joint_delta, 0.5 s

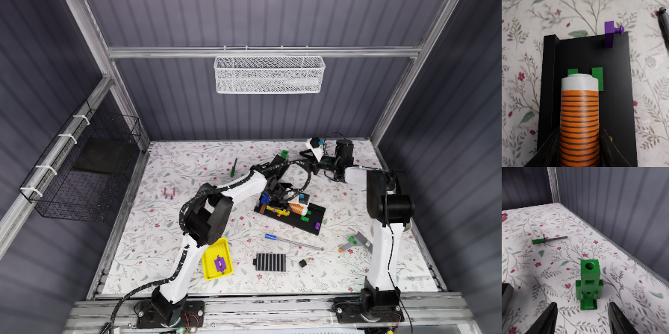R joints 1 127 80 18 -54 -25, 543 -159 110, 51 82 -27, 85 -53 1, 52. L joints -40 132 106 -41 31 72, 349 -105 53, -7 -60 -80, -88 41 -23, 37. Camera -123 62 872, 63 -1 -78, -2 -100 0

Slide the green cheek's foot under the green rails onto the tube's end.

R512561576488484509501 L500500500500500500463
